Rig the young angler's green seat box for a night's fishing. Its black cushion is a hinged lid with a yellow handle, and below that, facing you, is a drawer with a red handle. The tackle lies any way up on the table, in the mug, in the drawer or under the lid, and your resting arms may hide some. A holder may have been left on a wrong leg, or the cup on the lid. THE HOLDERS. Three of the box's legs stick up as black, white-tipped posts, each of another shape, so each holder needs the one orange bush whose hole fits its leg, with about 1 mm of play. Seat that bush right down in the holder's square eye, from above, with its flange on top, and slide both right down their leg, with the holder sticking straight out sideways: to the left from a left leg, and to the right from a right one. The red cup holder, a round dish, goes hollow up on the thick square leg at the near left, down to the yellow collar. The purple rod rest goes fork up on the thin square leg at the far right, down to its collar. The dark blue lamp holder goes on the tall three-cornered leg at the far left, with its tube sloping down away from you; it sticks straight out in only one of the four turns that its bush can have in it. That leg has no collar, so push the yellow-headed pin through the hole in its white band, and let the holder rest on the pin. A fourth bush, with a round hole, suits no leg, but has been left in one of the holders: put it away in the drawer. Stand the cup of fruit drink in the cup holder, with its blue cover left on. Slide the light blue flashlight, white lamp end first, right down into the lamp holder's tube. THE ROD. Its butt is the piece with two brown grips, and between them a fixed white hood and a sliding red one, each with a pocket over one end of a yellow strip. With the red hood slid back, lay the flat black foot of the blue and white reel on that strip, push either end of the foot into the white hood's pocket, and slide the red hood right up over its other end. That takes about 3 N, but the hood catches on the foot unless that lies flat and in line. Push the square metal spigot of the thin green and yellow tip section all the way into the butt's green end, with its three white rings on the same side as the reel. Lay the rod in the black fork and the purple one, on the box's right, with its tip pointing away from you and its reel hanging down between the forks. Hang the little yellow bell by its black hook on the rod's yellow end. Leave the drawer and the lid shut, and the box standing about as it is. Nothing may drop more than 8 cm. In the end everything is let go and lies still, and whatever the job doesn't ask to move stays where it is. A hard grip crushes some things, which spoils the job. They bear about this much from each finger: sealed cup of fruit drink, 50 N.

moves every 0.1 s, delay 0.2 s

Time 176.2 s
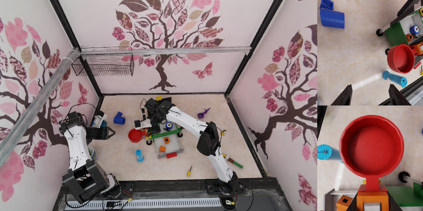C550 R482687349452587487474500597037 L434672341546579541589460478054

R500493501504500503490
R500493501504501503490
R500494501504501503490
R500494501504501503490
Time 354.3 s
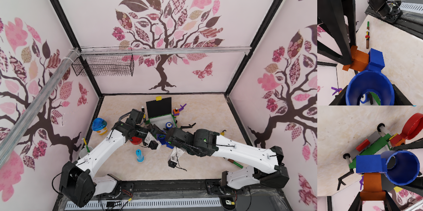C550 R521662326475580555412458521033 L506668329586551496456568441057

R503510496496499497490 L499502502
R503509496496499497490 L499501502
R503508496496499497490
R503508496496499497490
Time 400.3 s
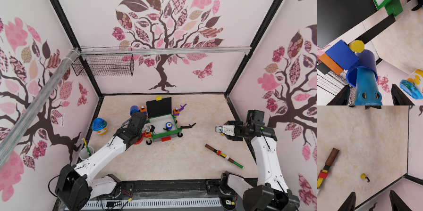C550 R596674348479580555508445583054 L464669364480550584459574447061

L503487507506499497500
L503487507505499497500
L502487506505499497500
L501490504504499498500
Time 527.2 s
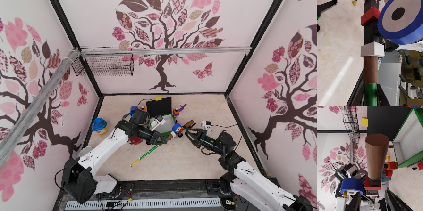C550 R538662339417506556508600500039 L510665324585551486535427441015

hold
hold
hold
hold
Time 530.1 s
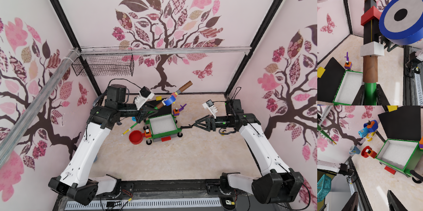C550 R549651345410539519540560569046 L498621342587538532535498406015

R500497496511483484500 L503448490534504495490
R501497496511482484500 L502448489533504495490
R501496495512483484500 L501448487533503495490
R501494494512483485500 L500448485533502494490
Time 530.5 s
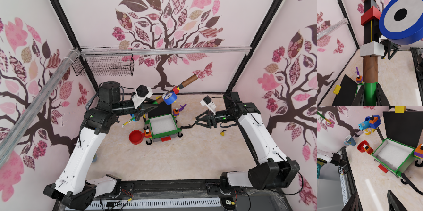C550 R549648347414549513537543582046 L499608340590524536531523408015

R494505492506489489500 L498449483533502494490
R489515492501494494500 L497448481533501494490
R490518493496498497500 L496448480533500494490
R494511496497500498500 L495449478532500494490
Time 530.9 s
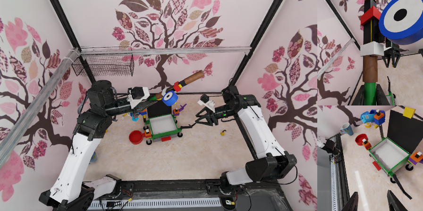C550 R549647347419558509529526592047 L499595335592509537529548417015

R497500499 L494453479531499494490
R497498497 L493457481531498495490
R497498496 L495478493530496499490
R497498495 L497497505530494502490
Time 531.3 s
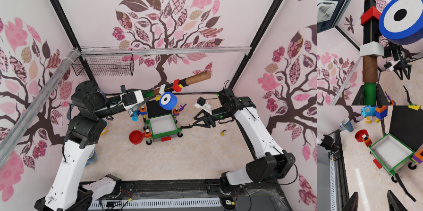C550 R548651347420560507529527592047 L497582328594494535529569434015

R498498496 L499518522522491505490
R499499497 L502531535515489507490
R499499498 L501535543510488507490
R500499498 L500528537507489505490
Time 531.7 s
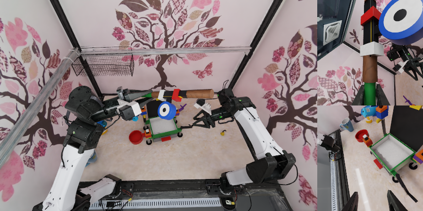C550 R547651347420560507529527592047 L497581326594488532526585455015

L499530536505489505490
L499532536505489506490
L499539539504488507490
L498533535503489506490
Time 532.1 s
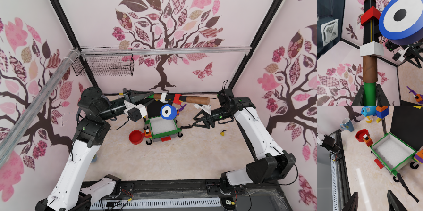C550 R547651346420560506529528591047 L497590334593492535522590462015

L497535534503489506490
L496537534503489507490
L496543536503489508490
L496535531503490507490
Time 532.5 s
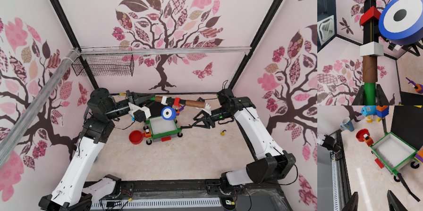C550 R547651346421560506529529591047 L497600340592498539516593466015

L495537530503490507490
L494540529503490508490
L493547530503490509490
L494539527503491508490
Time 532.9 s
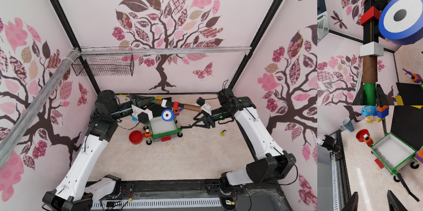C550 R547650346420560506529529591047 L496611346590504543510595469015

L493540525503492508490
L492542524504492509490
L491548524503492510490
L492541521502493508490
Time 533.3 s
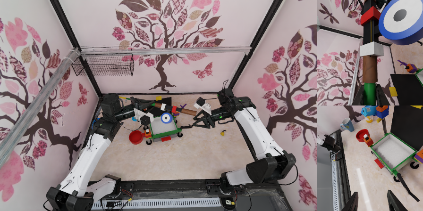C550 R547650346420560506529529591047 L495622351588511546503596472015

L492541519503493509490
L490543518504493509490
L489550518504493511490
L490540516503493509490
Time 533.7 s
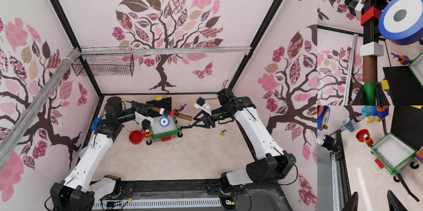C550 R547650346420560506529529591047 L493632355586516548497596473015

L492536515504494509490
L494533515505495508490
L494535515504495508490
L494533514503494507490
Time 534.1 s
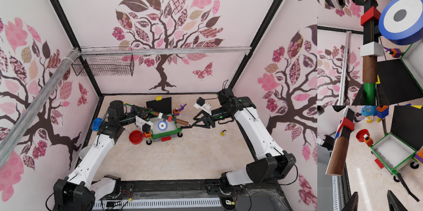C550 R547650346420560506529529591047 L491644357583523550488596477015

L499524514502495505490
L504516513501495503490
L507512512500496502490
L508511511499496501490
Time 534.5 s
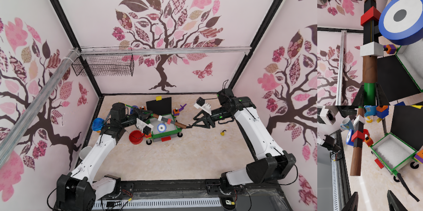C550 R547650346420560506529529591047 L491651359582526551483596479015

L508508509500497500490
L508507510500497500490
L508506510499497500490
L507506509499496500490
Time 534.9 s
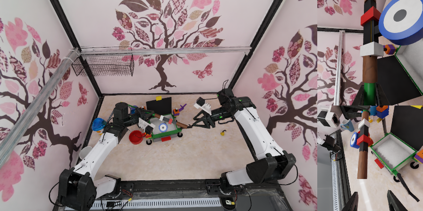C550 R547650346420560506529529591047 L493653361582527551481596479015

L505503508499496500490
L502499507500496499490
L501499507500496499490
L501499507500496499490
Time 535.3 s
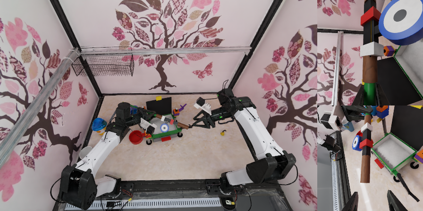C550 R547650346420560506529528591047 L495655361582528550480596478015

L501499507500496499490
L501500506500496499490
L500499504500497499490
L499499502
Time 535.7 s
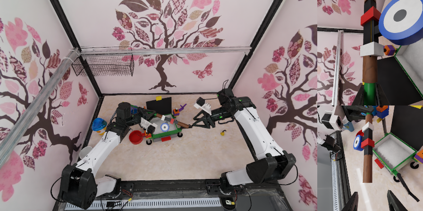C550 R547650346420560506529528591047 L495655362581528551481596478015

L499501501
hold
L500502499
L500502499
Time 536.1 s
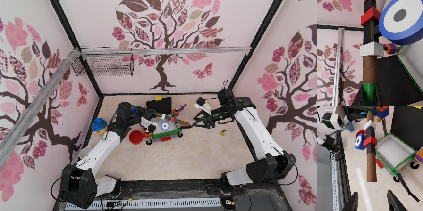C550 R547650346420560506529528591047 L495654363580527553482596478015

L500502499
L500502499
L500502499
L500502499
L500502499
L500502499
L500502499
L500502499
L500502499
L500502499
L500502499
L500502499
L500502499
R491505500504501499500 L500502499
R484510501508501498500
R485511501507502497500
R486513505505503498500
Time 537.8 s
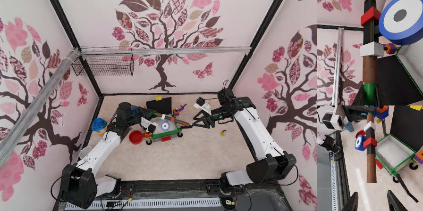C550 R546650346420560508528526592047 L495655363580527553482596478015

R488515510503504498500
R487518509501503498500
R489515508501503498500
R491512507501503498500
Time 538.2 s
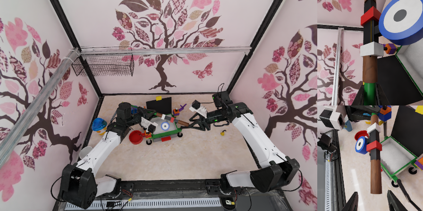C550 R541653345421561511528520594047 L495655363580527553482596478015

R492512506500503499500
R493512505500503499500
R493512504
R493511504
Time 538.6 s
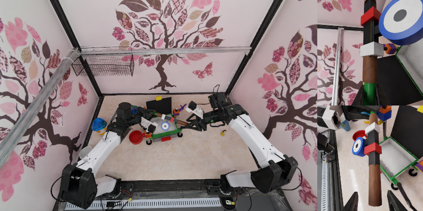C550 R538655346422561512529518594047 L495655363580527553482596478015

R495509504
R497507503
R499507502
R499508501
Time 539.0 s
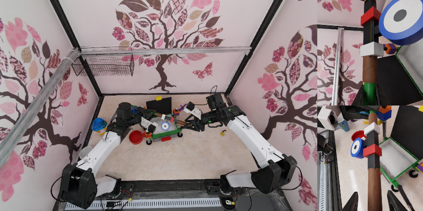C550 R536656347422561513529518594047 L495655363580527553482596478015

R499508501
R499508501
R500506501
R500503501
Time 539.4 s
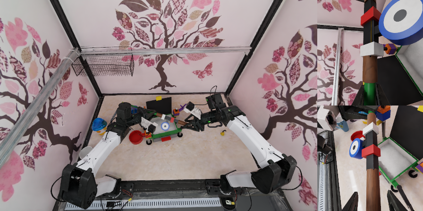C550 R536657347422561514530518594047 L495655363580527553482596478015

hold
hold
hold
R500501499499500500460
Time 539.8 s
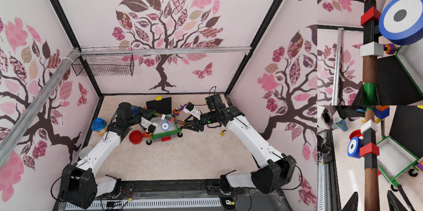C550 R536658347423562514531518593047 L495655363580527553482596478015

R500501499499500500460
R500500499500500500473
R500500500500500500480
R500500500500500500480
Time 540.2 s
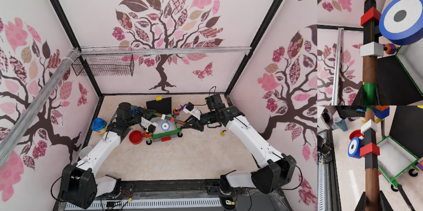C550 R536658347423562514531518593020 L495655363580527553482596478015

R500500500500500500480
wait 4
L500499500500500500528
L500499500500500500528
L500499500500500500522
R499497499
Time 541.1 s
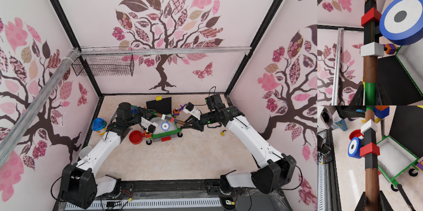C550 R536659347423562514532518593020 L495655363580527553482596478030

R498496499
R498496499
R498496499
R498496500
R498496500
R498496499
R499496500
R499497500
R499497500
R499497500
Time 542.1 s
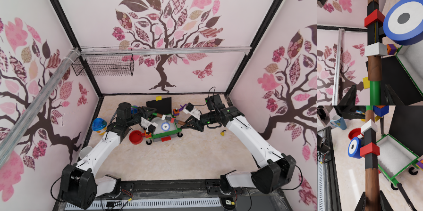C550 R536659347423563514532518593020 L495655363581527553482596478041

R500498501
R500498501
R500498501
R500498501
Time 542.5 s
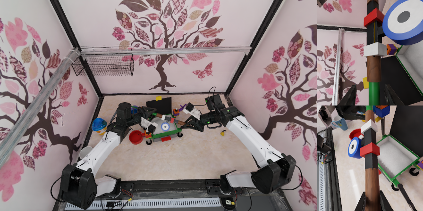C550 R536659347423562513531519593020 L495655363580527553482596478041

R500498501
R500498501
hold
R500498501
R500498501
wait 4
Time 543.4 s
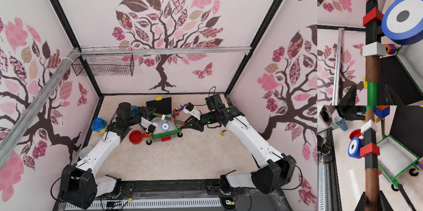C550 R536659347423562514531519593020 L495654363580527553482596478041

L488501492
L476502483499500501500
L478501481
L475500476
L476502474497504501500
L468499477495501500500
